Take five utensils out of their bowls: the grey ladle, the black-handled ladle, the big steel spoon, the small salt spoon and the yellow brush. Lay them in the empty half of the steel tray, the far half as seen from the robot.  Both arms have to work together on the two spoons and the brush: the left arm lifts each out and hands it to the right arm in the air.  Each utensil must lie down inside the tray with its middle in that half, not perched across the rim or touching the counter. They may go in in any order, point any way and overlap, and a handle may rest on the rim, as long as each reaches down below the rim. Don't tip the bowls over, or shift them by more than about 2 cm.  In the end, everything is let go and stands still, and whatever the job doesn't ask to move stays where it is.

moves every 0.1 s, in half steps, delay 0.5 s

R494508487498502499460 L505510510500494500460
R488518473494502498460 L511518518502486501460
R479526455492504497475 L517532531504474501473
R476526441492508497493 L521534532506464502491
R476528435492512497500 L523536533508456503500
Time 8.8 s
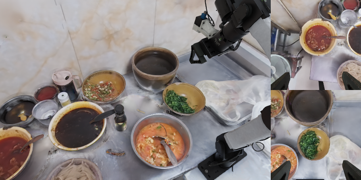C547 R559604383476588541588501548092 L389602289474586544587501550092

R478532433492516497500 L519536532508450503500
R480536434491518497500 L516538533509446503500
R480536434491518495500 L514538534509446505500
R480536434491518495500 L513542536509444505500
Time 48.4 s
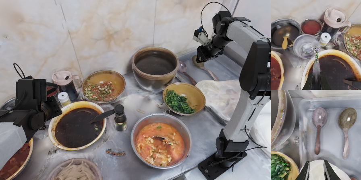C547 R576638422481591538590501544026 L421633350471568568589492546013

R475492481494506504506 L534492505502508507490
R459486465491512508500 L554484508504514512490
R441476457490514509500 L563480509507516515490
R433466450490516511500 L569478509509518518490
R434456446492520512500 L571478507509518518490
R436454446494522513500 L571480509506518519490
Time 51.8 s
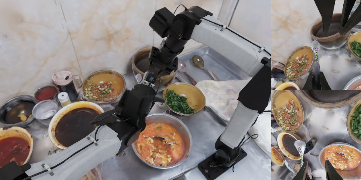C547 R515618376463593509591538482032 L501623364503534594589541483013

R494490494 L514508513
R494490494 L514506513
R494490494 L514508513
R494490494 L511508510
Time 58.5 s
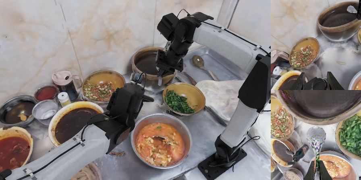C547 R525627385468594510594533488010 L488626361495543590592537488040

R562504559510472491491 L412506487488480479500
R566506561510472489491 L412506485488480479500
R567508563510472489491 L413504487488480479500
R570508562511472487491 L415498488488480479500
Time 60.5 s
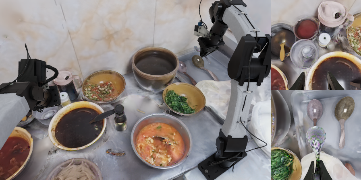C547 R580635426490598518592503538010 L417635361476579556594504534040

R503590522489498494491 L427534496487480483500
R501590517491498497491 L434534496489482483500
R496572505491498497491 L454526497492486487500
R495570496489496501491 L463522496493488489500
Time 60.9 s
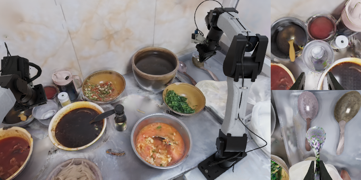C547 R583647431494599511591501542010 L404639361477585547590500543040

R493566496491496501491 L468518495495488490500
R494564494491498501491 L468518495494488492500
R494560492489498501491 L469520492492488491500
R494550494491498501491 L477518492494490494500
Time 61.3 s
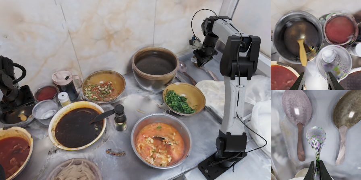C547 R584658435498600509591498542010 L391644360479590539585497552040

R494548494491498501491 L481516494496492494500
R494546494491498501491 L484514492496492494500
R494546494491496501491 L482514492496492494500
R494548494491496501491 L480516491494492494500
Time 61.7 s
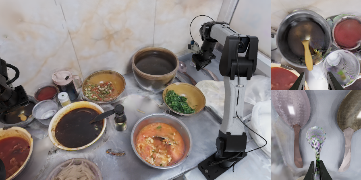C547 R584664435498600509591498542010 L386646360481592535583496556040

R492550493491498501491 L480516491494492494500
R492546493491498501491 L486514493496492494500
R492540493490498503491 L492512493498494495500
R494534494490498503491 L496508492498496495500
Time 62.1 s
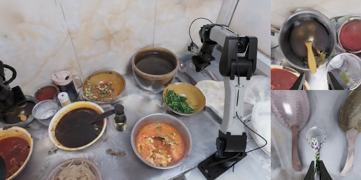C547 R585666435498600509591498542010 L384647360481592533581495558040

R494532494491498501491 L496508492498496495500
R494532494491498501491 L496508492497496497500
R494530494491498501491 L497510490497496497500
R493526496493498502491 L496508492
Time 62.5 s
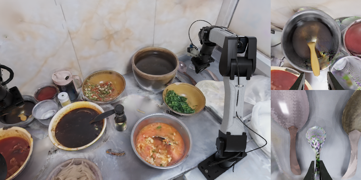C547 R584669435498600509591498542010 L381649360482593531580495560040

R494512498 L498508493
R496500501 L500508494
R497496501 L501506496
R497496501 L503506497
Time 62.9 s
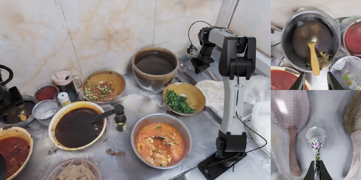C547 R584671435498600507591498542010 L381648360483593532579494560040

R497496503 L503506497
R497496501 L503506499
R497496503 L501506498
R499496502
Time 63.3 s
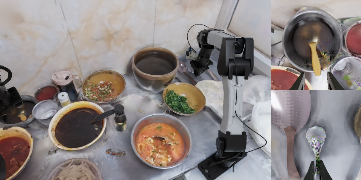C547 R584673434498600505590500543010 L380649360483593531579494562040

R499496502
R499496502
R499496502
R501496503502498501535
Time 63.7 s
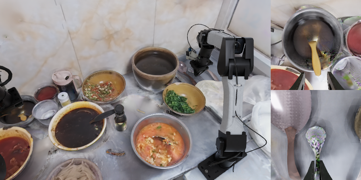C547 R584673434498600505590500543010 L381649359483594531578494562040

R501494503502498501535
R499478502504500501523
R501460503506500502500
R501434504513500505500
R500408506519500506500
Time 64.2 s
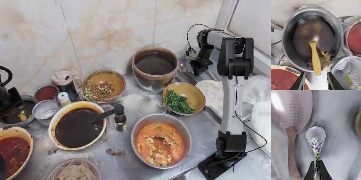C547 R584673434498600505590500543015 L381649359483594530578494562040

R498388495526500509500
R496380486530502510500
R493394466528502512500
R490416450523502512500
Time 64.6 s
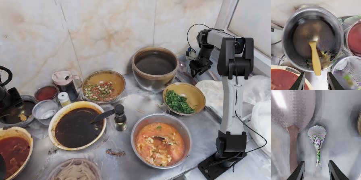C547 R583673433497600504590501543043 L381649359483594530578494562040

R485436438521502512500
R482440435521502512500
R476440433519500513500
R469442435519498513500
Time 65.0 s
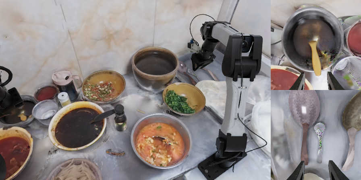C547 R581658432493599515590500544043 L381649359483594530578494562040

R456454438515492511500
R443462438513488511500
R435472442509486510500
R432476445508484509500
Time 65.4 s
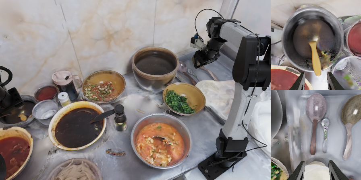C547 R579647424487596526589499545043 L381649359483594530578494562040

R430482451506482506500
R430488453504480506500
R429492455502480505500
R429494455501478503500
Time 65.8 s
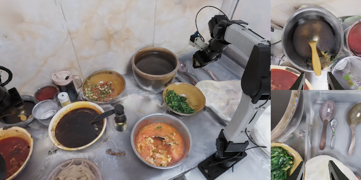C547 R571640414481592534586499551043 L381649359483594530578494562040

R427494454501478503500
R430496453501478503500
R432496451499478502500
R432498451499478502500
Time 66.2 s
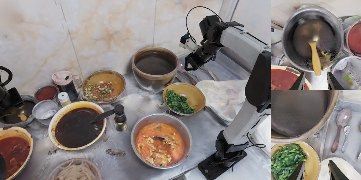C547 R559636407474591533578499562043 L381649359483594530578494562040

R432496451499478502500
R431494453501478503500
R432492458501478503500
R431490460501478503500
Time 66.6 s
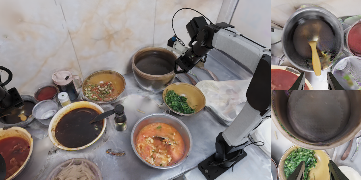C547 R546635401468590530567499574043 L381649359483594530578494562040

R430486463501478503500
R427486467501478503500
R426490470501478503500
R426494468501478503500
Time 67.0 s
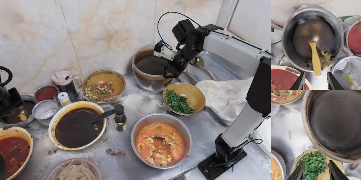C547 R533635394464590524554499584043 L381649359483594530578494562040

R426492468501478503500
R424490468501476503500
R424490468502476501500
R424492468500474500500
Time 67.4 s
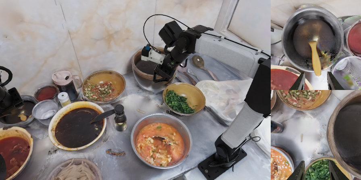C547 R521633387460590519541498591043 L381649359483594530578494562040

R424492468502474501500
R424492470501474503500
R425492466501474503500
R423494465501474503500
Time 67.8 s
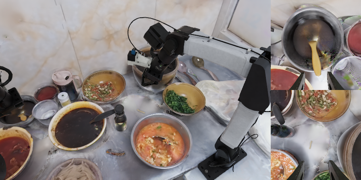C547 R509632381457589514527498596043 L381649359483594530578494562040

R423494465502472501500
R423494465502472501500
R422496467502472501500
R422498467502472501500
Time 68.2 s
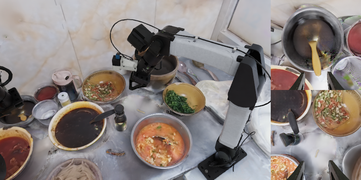C547 R497631376456589508514498599043 L381649359483594530578494562040

R424508468503474499500
R425518466504474495500
R438540470505480487500
R451554477506484483500
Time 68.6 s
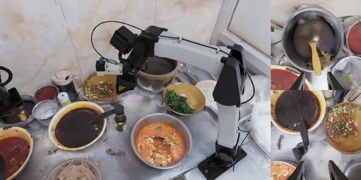C547 R483630369455589501497497600043 L381649359483594530578494562040

R471546492507492486500
R486544504509498486500
R495536509508502488500
R497538509509502486500
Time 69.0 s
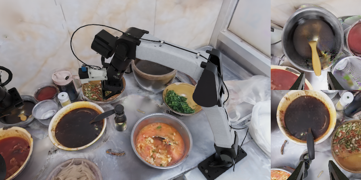C547 R471631363458591495481497598043 L381649359483594530578494562040

R496540507507502486500
R496534507506504489500
R497528508507504492500
R499522508506504494500
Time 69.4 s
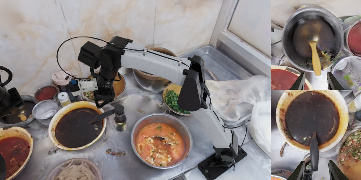C547 R466639359466594493475498597043 L381649359483594530578494562040

R497524508505504491500
R498530506505504491500
R498534506506504489500
R500526506504504493500
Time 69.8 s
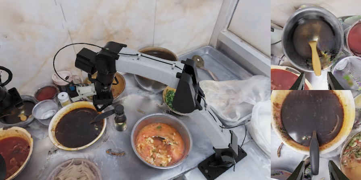C547 R466643359471596494474498597043 L381649359483594530578494562040

R499520508504506495500
R501514509502506494500
R501514509501506496500
R499514508503506497500
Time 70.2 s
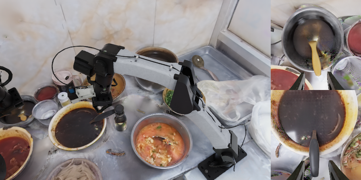C547 R465645359474597496474497596043 L381649359483594530578494562040

R499512508503506497500
R502512507501504496500
R501512503
R501508503
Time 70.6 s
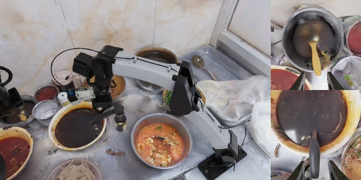C547 R465647358476597497473497596043 L381649359483594530578494562040

hold
hold
hold
R499508497499500497500 L496514505499496502500
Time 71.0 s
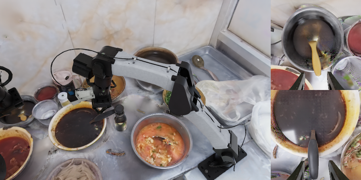C547 R465647359477597498475496597043 L381649359483594530578494562040

R498516495498500495500 L492526510499492504500
R494528492496500492500 L485548518499488504500
R491530490498498493500 L485562520496486505500
R491516490 L487548513494488504500
R489516490499498497500 L489542509494490504500
R488518492499498497500 L487528513499492504500
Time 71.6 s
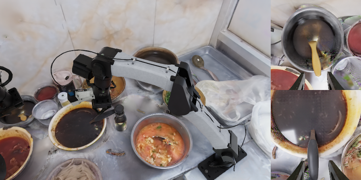C547 R465649359478598498476496597043 L380650360483594531578494562040

R489518494 L489512513502494505500
R494518494 L490506518504496506500
R493512496 L490502518504496506500
R493512496 L490508516502496505500
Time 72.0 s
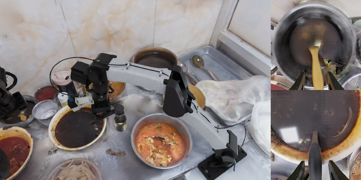C547 R465655358483598496475499597043 L378660362482595527575496566040

R503514492499500497500 L490504516502498505500
R503510492 L490498516504498506500
R500510494 L492492518506498506500
R500512494 L492496516504498506500
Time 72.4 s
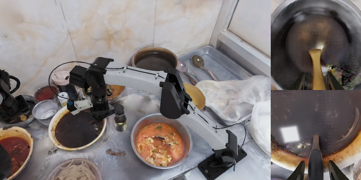C547 R463659358484599496475500597043 L378665362482595525574497567040

R502516494 L490502516502498505500
R502516494 L491498514504498506500
R504508495 L494494511502498505500
R502504494 L496492507
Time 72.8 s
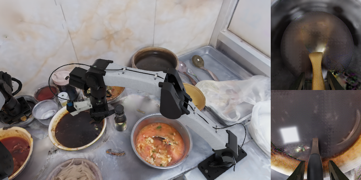C547 R463660358484599496475500597043 L377669363482595524574497567040

R502504494 L496492507
R502504494 L496488507
R502504494 L496488507
R501504496 L496488505
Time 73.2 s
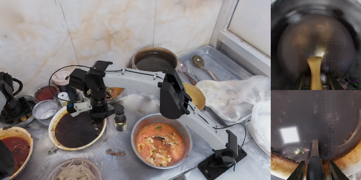C547 R462662358484599496475500597043 L377670364482595524574497567040

L496490505
L499494502
hold
hold
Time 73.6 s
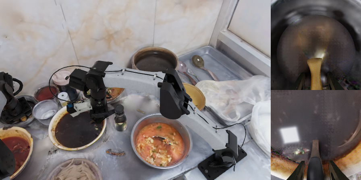C547 R463662357484599496475500597043 L376671364481595524574498568040

hold
R500498500500500500460 L500500500500500500460
R500498500500500500460 L500500500500500500460
R500498500500500500476 L502500501500500500473
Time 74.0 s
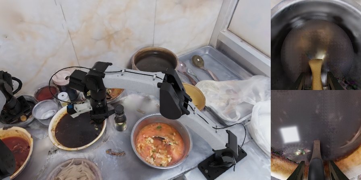C547 R463663357485599495475501597043 L376669365479595525573498568040

R500498500500500500476 L502500501500500500473
R500498500500500500476 L500500500500500500473
R495484502500500506490 L502488501504500501490
R490470505498500512490 L500476500505500504490
